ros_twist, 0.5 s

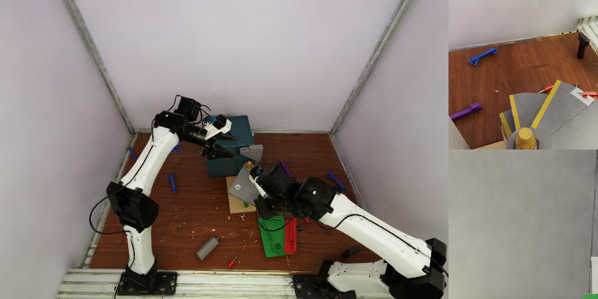R 204 -84 230, 40 25 -88, 52 -85 -1, 0. L 346 19 343, -11 -93 -34, -99 14 -7, 63. Camera -110 35 874, 64 1 -77, 2 -100 0

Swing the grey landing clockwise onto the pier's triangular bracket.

right_twist: {linear: {x: -0.004, y: 0.029, z: 0.001}, angular: {x: 0.00, y: 0.00, z: 0.02}}
right_gripper: {position: 0.000}
left_twist: {linear: {x: 0.000, y: 0.000, z: 0.000}, angular: {x: 0.00, y: 0.00, z: 0.00}}
left_gripper: {position: 0.064}
